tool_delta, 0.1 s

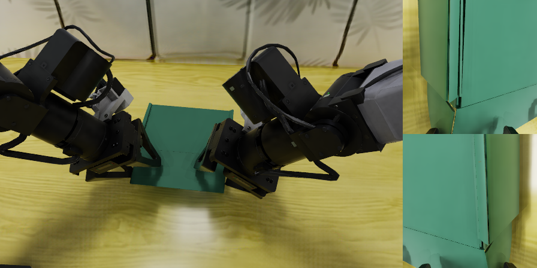R 24 453 330, -49 81 31, 82 55 -16, 56. L -93 452 340, 57 81 16, 82 -57 -6, 52. Camera 514, 0 75 67, 100 0 0

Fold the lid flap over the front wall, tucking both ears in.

R500503504500500500501 L500497504500500500501
